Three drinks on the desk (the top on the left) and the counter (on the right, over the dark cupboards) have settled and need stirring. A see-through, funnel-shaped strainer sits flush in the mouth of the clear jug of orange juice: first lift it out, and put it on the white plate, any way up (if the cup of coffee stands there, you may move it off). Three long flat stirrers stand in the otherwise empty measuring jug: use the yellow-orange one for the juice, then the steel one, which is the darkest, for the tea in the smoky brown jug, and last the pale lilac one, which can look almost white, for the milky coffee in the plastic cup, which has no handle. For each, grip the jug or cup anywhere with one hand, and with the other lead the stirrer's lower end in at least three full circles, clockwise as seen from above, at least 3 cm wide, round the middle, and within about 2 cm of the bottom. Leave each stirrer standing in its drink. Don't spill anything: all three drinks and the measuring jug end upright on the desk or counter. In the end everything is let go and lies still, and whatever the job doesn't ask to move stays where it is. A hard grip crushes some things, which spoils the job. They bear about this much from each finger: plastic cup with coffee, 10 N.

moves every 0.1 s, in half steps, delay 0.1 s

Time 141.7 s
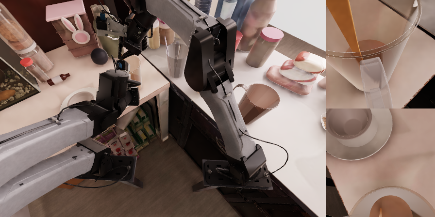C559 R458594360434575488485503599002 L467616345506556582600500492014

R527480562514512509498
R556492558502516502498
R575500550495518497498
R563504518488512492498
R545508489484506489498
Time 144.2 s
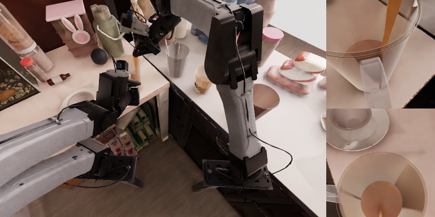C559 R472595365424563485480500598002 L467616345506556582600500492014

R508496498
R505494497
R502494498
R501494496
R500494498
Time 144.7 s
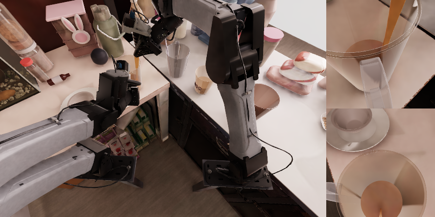C559 R472596365423561484480500598002 L467616345506556582600500492014

R500494498
R500494498
R500494500
R500494500
R500494500
R500494500
R500496500
hold
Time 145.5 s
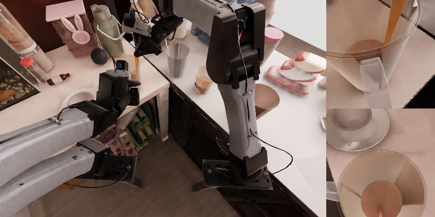C559 R473595365423562484480499598002 L467616345506556582600500492014

hold
hold
hold
R500498500500500500526 L500494500502498500523
R500496502500500502526 L500488500504498499523
R504488507504498501517 L502462498509496496513
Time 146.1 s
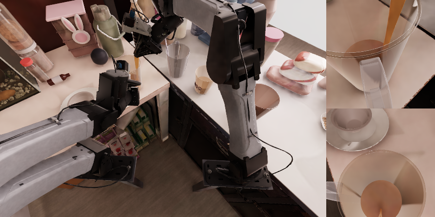C559 R473595365423562485480499598027 L467616345506556582600500493036

R504482509506498499500 L501434496515494491500
R513468516510498500500 L504406479520498488500
R525468522510500498500 L507386464523500483500
R547466519502514491500 L533396461517514484500
R561462520497528486500 L554416463512524487500
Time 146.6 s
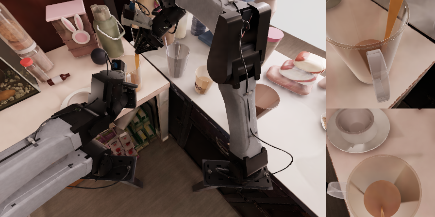C559 R476588365424563486480497598028 L468606337510552585599499488036

R578478515487556474500 L602458478499544496500
R587488509477578466500 L636492487490556502500
R589504507474594462500 L658502497490562502500
R588518511474604462500 L665502500494564501500
R584530512475610468500 L665490500501562496500
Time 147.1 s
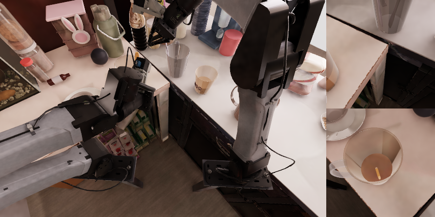C559 R490581364436576512522503598028 L493607334536559572590500455036

R582532510479612476500 L665488500505560493500
R582528510484614483500 L667486499508560488500
R579524507492614489500 L665490498510558488500
R578522505499612496500 L664490496511558485500
R582522504504614499500 L666488495513558485500
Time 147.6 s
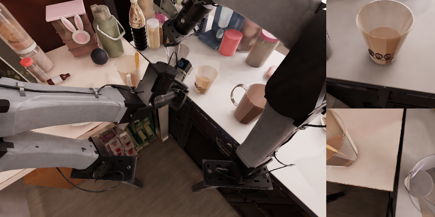C559 R503583365459582541574503568028 L521609336560554559571499430036

R580518504509608504500 L660488495515554481500
R578516505515602505500 L653486492516552478500
R564512506517586505500 L626484489515544481500
R552510506517570505500 L608482489515538481500
R533508510515544503500 L569484490511524485500
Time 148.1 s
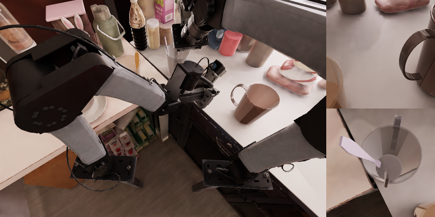C559 R515584364486576564598504517028 L549611337580541543547499412036

R520508510511526502500 L541494492506516491500
R510508508506514499500 L523494491503510493500
R505510507502508498500 L519488494501508494500
R503512505501506496500 L515488495501506496500
R501512506501504496500 L516488497501504496500
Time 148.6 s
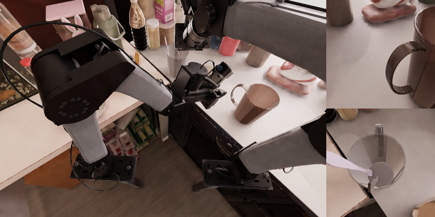C559 R518583364493572569600506504028 L554612337585537538541500409036

R501512506501504496500 L516488497501504496500
R501512504 L516488497501504496500
R503514504 L514486497501504496500
R503510504 L512488498
R500508502 L508490498
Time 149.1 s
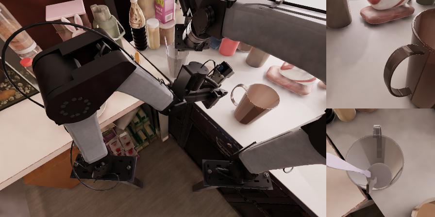C559 R518583365495571570600505503028 L555611337585536537540500408036

R498508502 L505496497
R498508502
R498508502
R498508500
R498506500
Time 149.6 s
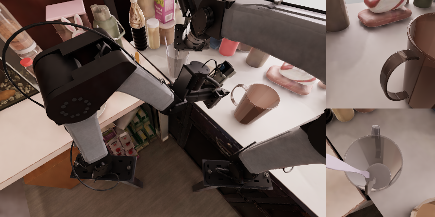C559 R518584365495571570600504502028 L556610336586536537539500408036

hold
hold
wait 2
R492526512496504499500 L512512510500498500500
R486552523491506498500 L526524519500496500500
R480560533494510499500 L539536523
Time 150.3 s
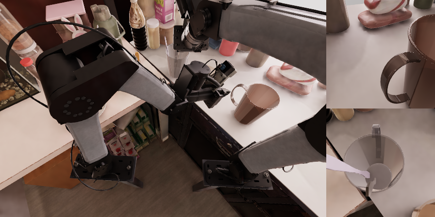C559 R517586366496572569600504502028 L557611337586535537539500408036

R476550535498510502500 L543540522498494500500
R486534533501508504500 L543528522498494498500
R498532533500504502500 L541518522498494498500
R503510524502502502500 L527510515500496498500
R503490514507500503500 L517506505500500500500
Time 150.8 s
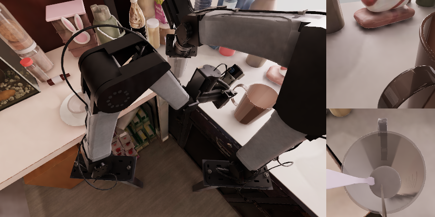C559 R512597373498573568600505498028 L568617341587534537539500408036

R506484509507500503500 L506506501
R507486505 L502504500
R511490502 L498506500
R509488502 L496508501
R509488502 L496508501
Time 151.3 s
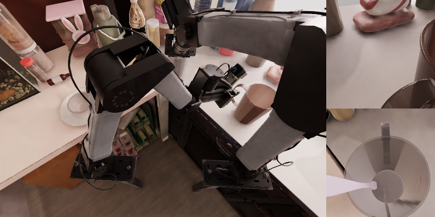C559 R512597374497572570600506498028 L569617341587534536539500408036

R509488502 L496508501
R509488502 L496508501
R508488500 L498508500
R504488501 L498508500
R502490500 L498506500
R500492500
hold
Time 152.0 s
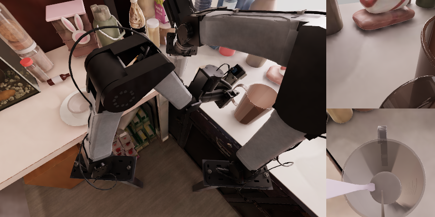C559 R513596374497571570600506498028 L568617341587534536539500408036

hold
hold
hold
R498500498498500500472 L500502498500500500470
R498498500498500500472 L500500500500500500470
R500498500500500500492 L500502498500500500487
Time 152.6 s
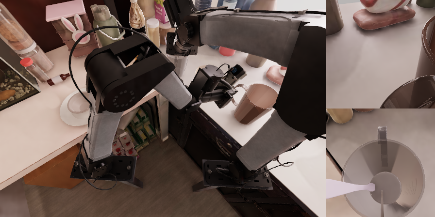C559 R513596374497571570600506498005 L568617341586535537539500408014

hold
hold
hold
R498460509504502499498
R495422517509504496498
R501362514521508502498
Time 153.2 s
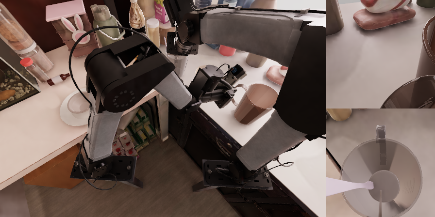C559 R513593374498572569600505498002 L568617341586535537539500408009

R509326506527514505498
R539318482528524509498
R561312467531530514498
R589342444527536515498
R607370432522542516498
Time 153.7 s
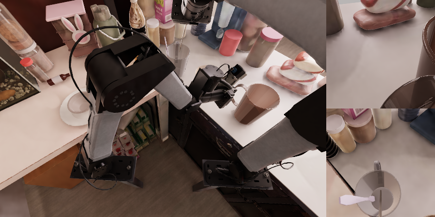C559 R519562370501563578599509491003 L568617341586534537539500408009

R629418423511546512498
R637448422504550509498
R639484417495550503498
R636506416490550500498
R633516412488552502498
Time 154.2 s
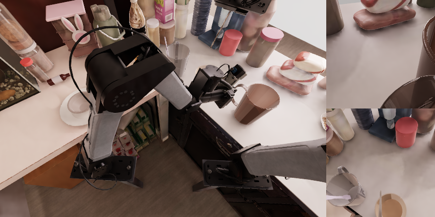C559 R548548350522564574591514461003 L568617341586534537539500408009

R630522407486554503498
R615526404485556507498
R601530402484556511498
R580532413484552511498
R563532426486546511498
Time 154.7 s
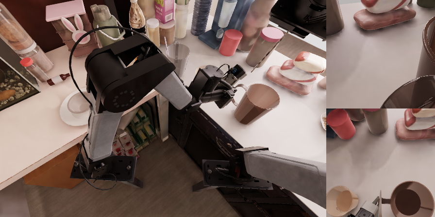C559 R573551327542573554571511430003 L568617341586534537539500408009

R542532457485532507498
R531534480482522504498
R518528496486512501498
R509524504490506500498
R504520507492504500498
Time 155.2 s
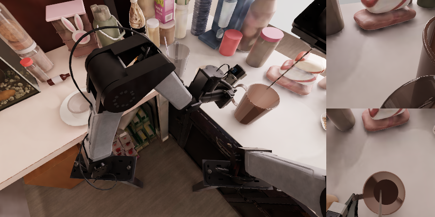C559 R579553320547577543560508420002 L568618341586534537539500408009

R504518507492504500498
R504516507494504501498
R504516507494504499498
R503514505494504499498
R503508504
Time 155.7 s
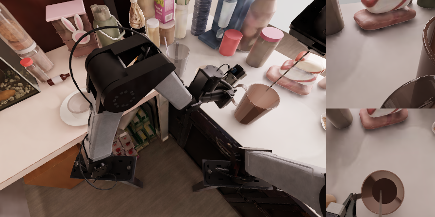C559 R579555320547578541559506420002 L568618341586534537539500408009

hold
hold
hold
hold
hold
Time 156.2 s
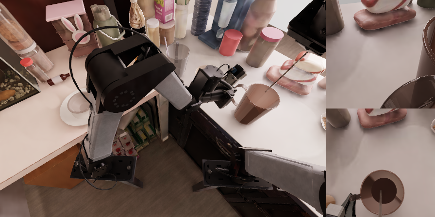C559 R579556321548578539558506419003 L568618341586534537539500408009

hold
hold
hold
hold
R499538504493496504498
R498576509487496505498
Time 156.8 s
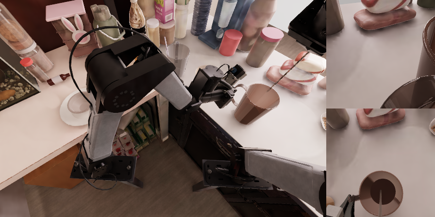C559 R580557321548579538558504418003 L568618341586534537539500408009

R497602515483494507498
R497608515484492509498
R503610516484496511498
R507612515484498511498
R515602513486502511498
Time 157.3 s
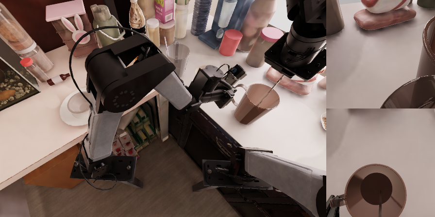C559 R581579323546584528557496418003 L568618341586534537539500408009

R521596512486504511498
R520556510498506509498
R518522507507508507498
R507500507509504504498
R501496506507500505498
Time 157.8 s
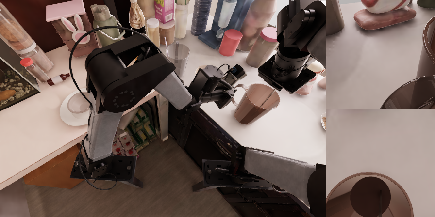C559 R586593325545587521551493414002 L568618341586534537539500408009

R497496507507498505498
R495496507507498505498
R495496505507498505498
R495496505505498505498
R497496505
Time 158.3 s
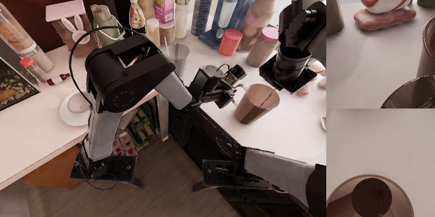C559 R586593325545587522551496414002 L568618341586534537540500408009

R497498505
R499496504
R500496502
R500496502
R500496502
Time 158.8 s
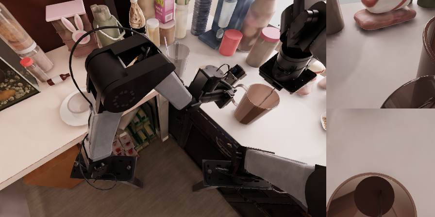C559 R586593325543587522551497414002 L568618341586534537540500408009

R500496502
R500496502
R500496502
R500496502
R492500491496496499498
R484504481488492500498
R454504493488478500498
R424502515492462500498
R434492540505466497498
R461484549518480496498
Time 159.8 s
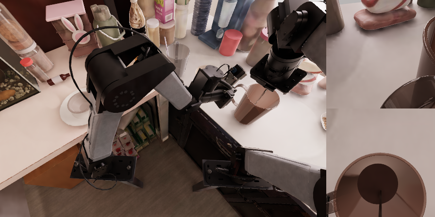C559 R578593326539589524562494422002 L568618341586534537540500408009

R514480540522504496498
R551480522520522496498
R573490487507534496498
R578498462498536498498
R547508452486526501498
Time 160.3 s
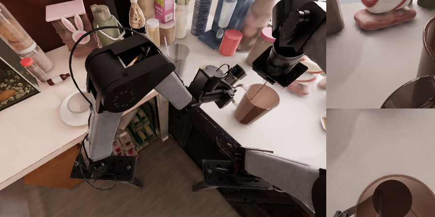C559 R583591331543585531556502417002 L568618341586534537540500408009

R520514445478514502498
R470512471480488502498
R438508494484470501498
R425498525496462499498
R431492542507464496498
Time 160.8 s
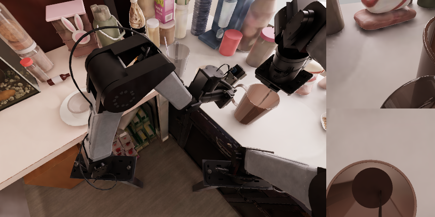C559 R581593324541589522558493419002 L568618341586534537540500408009

R476484545518486496498
R516480542522506498498
R554484514516524497498
R576488491510534498498
R568500464496532499498
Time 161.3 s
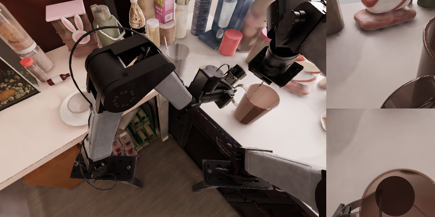C559 R581591331541585533560502420003 L568618341586534537540500408009

R551508447486526501498
R501514455478504502498
R464514471478486502498
R435506503488468500498
R420500526496460499498
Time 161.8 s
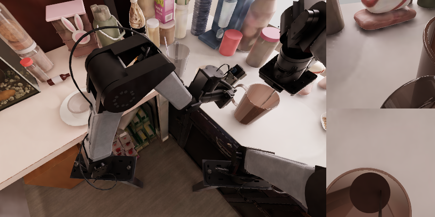C559 R584593324542588521554494416002 L568618341586534537540500408009

R443490540510470498498
R473484546518486496498
R523482534520510496498
R556484515518524496498
R574492483505534497498
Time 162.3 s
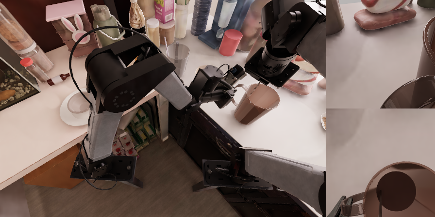C559 R577591332540585534564501423003 L568618341586534537540500408009

R575502457494536499498
R537512448484520501498
R502516451478506502498
R458512476480482502498
R430508498484466501498
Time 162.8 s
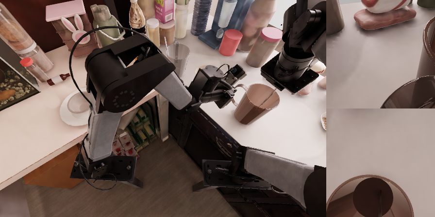C559 R586593324543588522551496414002 L568618341586534537540500408009

R426498529498464498498
R440490545510470498498
R487484545520492498498
R526480540522512498498
R562486514512532508498
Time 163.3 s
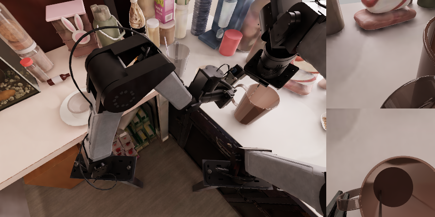C559 R577591332539586534565501424003 L568618341586534537540500408009

R582490494501544516498
R570504494493542526498
R547518499486536533498
R530530496485526527498
R524534489487520519498
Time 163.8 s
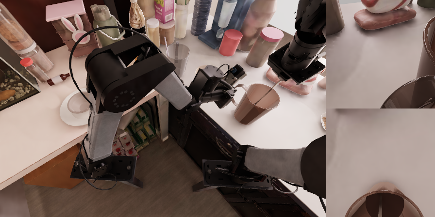C559 R592591331536591519541503409002 L568618341586534537540500408009

R512524489492512512498
R503514493495508507498
R497510496497504505498
R497508496497504505498
R497508496497504505498
R497508496497504505498
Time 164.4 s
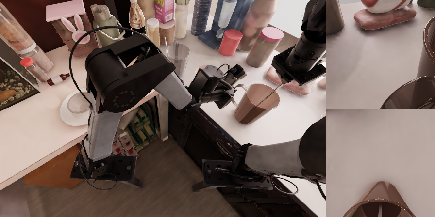C559 R593593329534593516538502407003 L568618341586534537540500408009

R500508498
R500506500
hold
hold
hold
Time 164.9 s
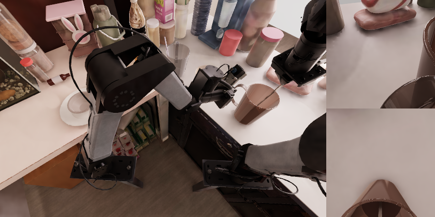C559 R593594329532594514536502407003 L568618341586534537540500408009

hold
hold
R500496500500500500540 L496496499500500500528
R500494500500500500540 L493494497500500500528
R496476503504500497540 L482476493500498498516
R493458505505498497540 L476448491503496493500
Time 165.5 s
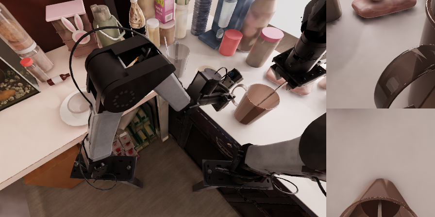C559 R593594329532594514536502407046 L566622339585540536539499408036

R489422496512498487540 L451414489500492490500
R485396489516498480521 L436374496499486484500
R469424486516490468506 L428354518493476483500
R460462483516484456500 L421354544487466484500
R444516493514474448500 L419354573481456485500
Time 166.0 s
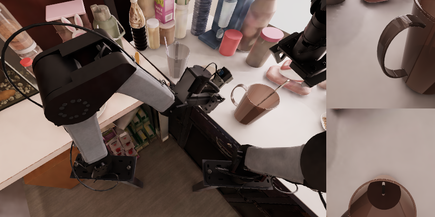C559 R587580328540588525543506410091 L549614335579549537546492411036

R437550502515468442500 L418352590481448485500
R428562516521464441500 L423354605481444485500
R425562521527464440500 L426350611485440485500
R421564524531466441500 L421362607487436486500
R421568522533468440500 L417370604490432490500
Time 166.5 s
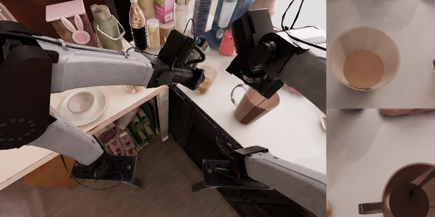C559 R567592334551569552569503428091 L531604347561565545571480433036

R422570516533470442500 L415382605493426493500
R425570511531472443500 L413392607495420497500
R434568505528478447500 L416400600500418500500
R443564501525484450500 L415412594503418504500
R458562502522492455500 L419416585507424503500
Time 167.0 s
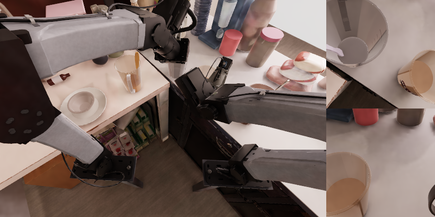C559 R545609341547539579586501449091 L512594361531579553594481473036

R468560502517496460500 L422414581513428502500
R484548499511500465500 L434422568515440501500
R489536498511502471500 L446432558515450501500
R491516504511502485500 L465442542515466501500
R491502506509502496500 L482450532514478499500
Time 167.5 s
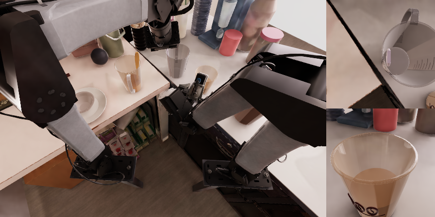C559 R535620345547522585588499452091 L499589370505583556599489508036

R496496501505502497500 L491452526516486497500
R500494498505502497500 L495452527516490497500
R502494498504502497500 L497452525515492495500
R503494495503502493500 L497452527515492495500
R503494493501502494500 L497452527515492495500
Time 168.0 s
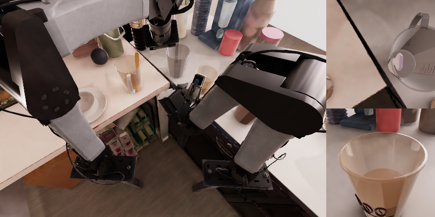C559 R533621347547520586588501452091 L498588370501583556599491512036

R503494493501502494500 L496460521513492495500
R503494495 L496478513510494498500
R499494496 L497488507506496499500
R499496496 L499492506
L501494504
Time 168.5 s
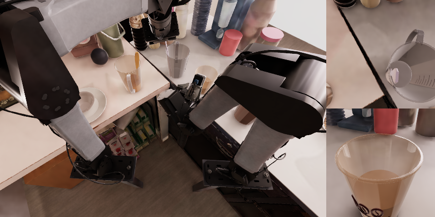C559 R534620346548519586587499451091 L497584373500580561598489515036

L502494502
L502496500
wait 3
R506510509495498497500 L506514501496506501491
R511520516490496492500 L511532502494512501491
R517532523488494490500 L513542506492516502495
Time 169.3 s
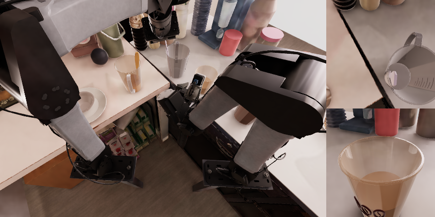C559 R533619347547517586587502452091 L498582374502578563598486514028

R524546528483494487500 L513556506488518502500
R523546532485494489500 L511568506487520505500
R520542537486494491500 L514572507487520505500
R516534542491494494500 L511572506487518505500
R510526551496492499500 L511570506487516505500
